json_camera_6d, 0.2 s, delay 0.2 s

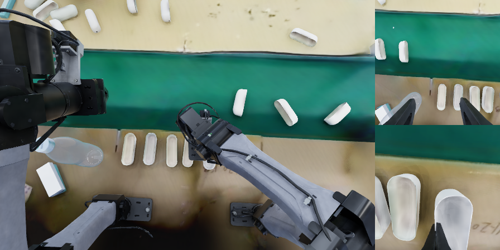R 52 85 639, -3 22 98, 100 -2 3, 0. L -217 -69 439, -2 -23 97, 100 -2 1, 59. Camera 702, 0 -27 -96
{"right": {"position": [0.052, 0.085, 0.639], "rotation": [-0.030, -0.976, 0.214, 0.999, -0.024, 0.031], "gripper": 0.000}, "left": {"position": [-0.217, -0.069, 0.439], "rotation": [-0.017, -0.973, -0.230, 1.000, -0.020, 0.012], "gripper": 0.059}}

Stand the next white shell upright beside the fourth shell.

{"right": {"position": [0.066, 0.085, 0.665], "rotation": [0.043, -0.989, 0.145, 0.998, 0.036, -0.047], "gripper": 0.000}, "left": {"position": [-0.217, -0.069, 0.439], "rotation": [-0.017, -0.973, -0.229, 1.000, -0.020, 0.012], "gripper": 0.060}}
